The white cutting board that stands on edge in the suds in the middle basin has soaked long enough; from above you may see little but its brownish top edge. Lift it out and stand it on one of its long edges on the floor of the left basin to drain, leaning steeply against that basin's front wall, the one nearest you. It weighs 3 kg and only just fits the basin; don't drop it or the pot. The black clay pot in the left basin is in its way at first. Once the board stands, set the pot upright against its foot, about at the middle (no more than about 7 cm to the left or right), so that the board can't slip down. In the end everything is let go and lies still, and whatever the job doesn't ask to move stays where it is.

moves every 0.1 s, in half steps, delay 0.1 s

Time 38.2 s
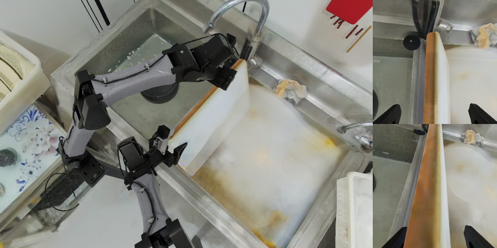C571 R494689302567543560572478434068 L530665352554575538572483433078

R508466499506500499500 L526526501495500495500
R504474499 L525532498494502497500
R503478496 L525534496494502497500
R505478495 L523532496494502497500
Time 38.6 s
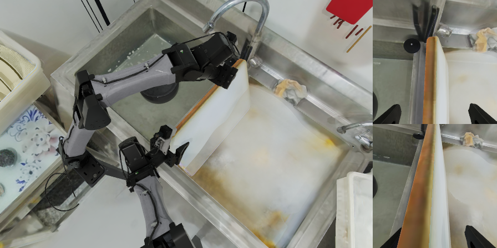C571 R494688302567543561573480434068 L530665352554575539572483433078

R505478495 L523532496494502497500
R505478495 L525532496494502497500
R505478495 L523532496494502497500
R505478495 L523532496494502497500
R505478497 L523532496494502497500
R503480496 L523532496494502497500
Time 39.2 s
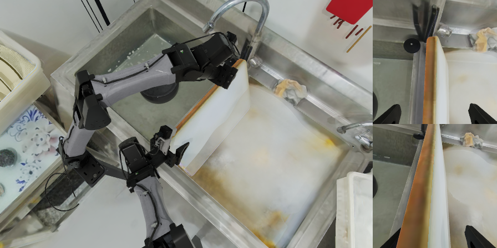C571 R494687302567543561573480434068 L530665352554575539572483433078

R503482496 L523532496494502497500
R505482497 L521530496494502497500
R503482496 L515522495494502497500
R503482496 L512510492
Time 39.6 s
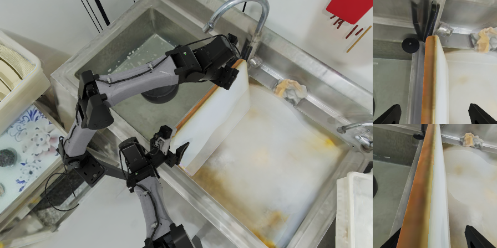C571 R494687302567543561573480434068 L532669353554575539573482434078

R505482497 L508502491
R505482497 L508504491
R503482496 L506504491
R505482497 L506504489
R503482496 L506504491
R503482496 L506504491
R503482496 L506504491
R505482497 L506504491
R505482497 L506504489
R503484496 L506504491
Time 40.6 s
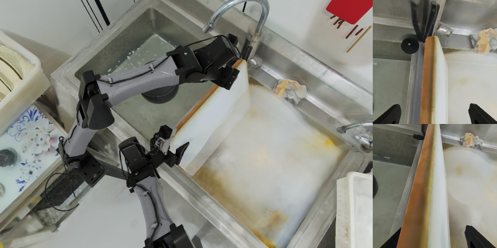C571 R494686302567543561573480434068 L532668353554575539573481434078

R503486496 L503504492
R505488497 L503504494
R505488497 L503504496
R503488496 L503504496
R498498500494502489500 L508530499495502495500
R491506502489502482500 L511556504491502492500
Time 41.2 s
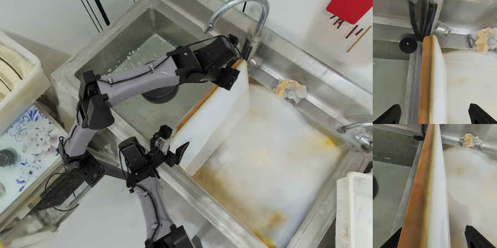C571 R494686302567543561573480434068 L533669353556574538572479434078

R487514506484504477500 L515586507488502490495
R488522508481504472500 L515590509486502487495
R492534501479504472500 L518576511487502483500
R494532491478502474500 L515562517489500484500
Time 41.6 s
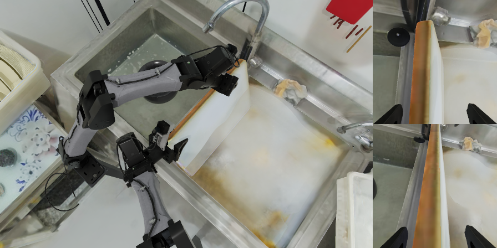C571 R493687305570541559571474434068 L535681351559574532570473434075

R494524491482502476500 L512548521491500484500
R495516493486502479500 L509538520492500486500
R495516495489502482500 L505536515494500491500
R495516493489502484500 L502534513493500493500
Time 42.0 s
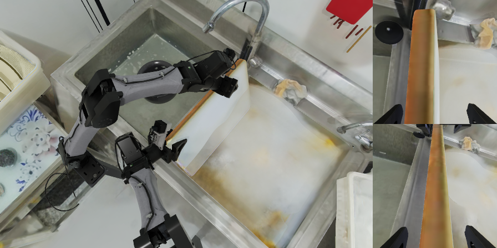C571 R492688305571541557569468435068 L538687353564571530568466435075

R495516493491502484500 L498534510495500495494
R495514493492502486500 L494534511494500497494
R497514493494502487500 L492542509494500501500
R497514495494502487500 L488550508491500502500
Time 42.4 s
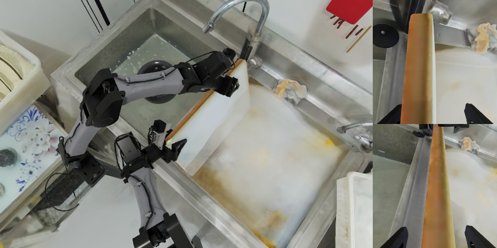C571 R492688305572541556569467436068 L540687354568567530566463435069

R497514495494502487500 L487550506491500504500
R497516493494502487485 L485552503491500506484
R497518495494502487485 L484556501492500509484
R495518493494502487478 L482556501492500509478
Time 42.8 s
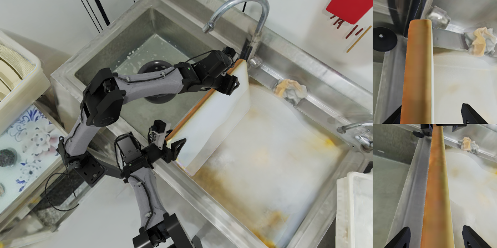C571 R492688304572540556569467436054 L541686354569566529565461435054

R495518493492502486486 L480556498492500511485
R497518493492502488493 L483554495492502511492
R497514495494502489500 L485550493494502511500
R495514495496502489500 L485550491494502509500
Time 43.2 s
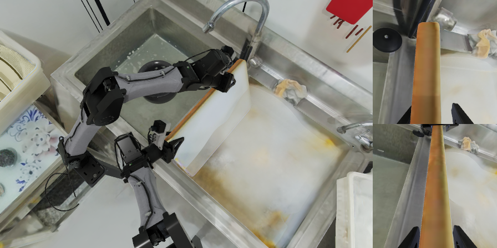C571 R492689304572540556569466436040 L540687356569566530566461436040

R495514495496502489500 L485550491494502509500
R497514495496502489489 L483550491494502511490
R497514495494502489489 L483550491492502511490
R497514495494502489494 L484550489492502511494
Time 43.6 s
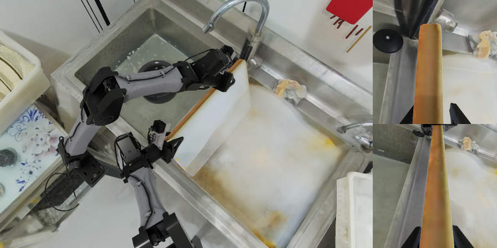C571 R491689304572540557569466436030 L539688357568566531567461437031

R499514496494502489500 L489546484492504511500
R501514496496502489500 L489546484494504511500
R501514496496502489500 L489546484494504511500
R501514496494504489470 L489546484494504511469
R501514496494502489470 L489546484494504511469
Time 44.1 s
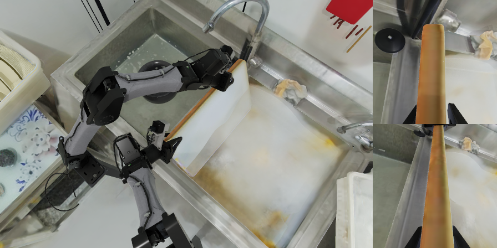C571 R492689304573539556568464437025 L539688358568566532568460438025

R498516500495502493475 L494546477494510509476
R498516500497502493476 L492546478494508509476
R498516500497502493476 L492546478494508509476
R496516499497502493490 L492546478494508509490
R496516499497502493490 L492546478494508511490
R496516499497502493490 L492546478494508511490
R498516500497502493490 L492546478494508509490
R498516500497502493490 L492546478494508509490
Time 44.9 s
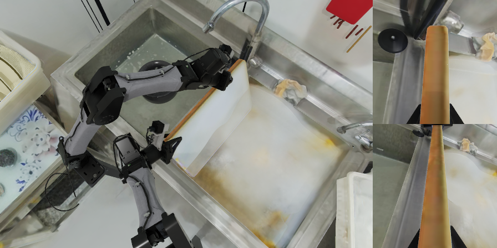C571 R492689304573539556568463437025 L539688358568566532568460438025

R498516500497502495490 L492546478494508511490
R498516500 L492546478494508511490
R498516500 L492546478494508511490
R498516500 L492546478494508511490
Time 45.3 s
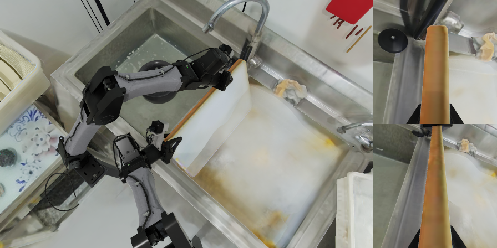C571 R492689304574539556568462437025 L539688358568566532568460438025

R498516500 L492546478494508509490
R498516500 L492546478494508511490
R498516500 L492546478494508511490
R500516498 L492546476496508511490
R500516498 L492544476496508511490
